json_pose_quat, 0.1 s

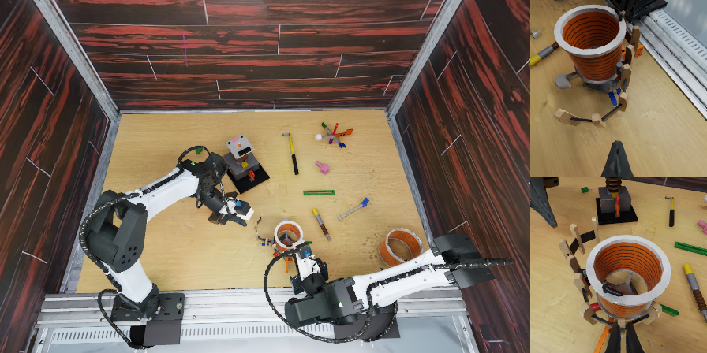R 107 -114 113, 82 32 -48, 37 -93 1, 5. L 208 35 114, -38 -66 -65, -87 50 0, 0. Camera -108 -8 936, 50 -3 -86, -3 -100 1
{"right": {"position": [0.107, -0.114, 0.113], "rotation": [0.092, -0.844, -0.165, -0.502], "gripper": 0.005}, "left": {"position": [0.208, 0.035, 0.114], "rotation": [0.364, 0.453, -0.786, 0.211], "gripper": 0.000}}

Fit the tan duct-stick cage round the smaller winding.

{"right": {"position": [0.107, -0.112, 0.115], "rotation": [0.096, -0.841, -0.162, -0.507], "gripper": 0.000}, "left": {"rotation": [0.364, 0.453, -0.786, 0.212]}}
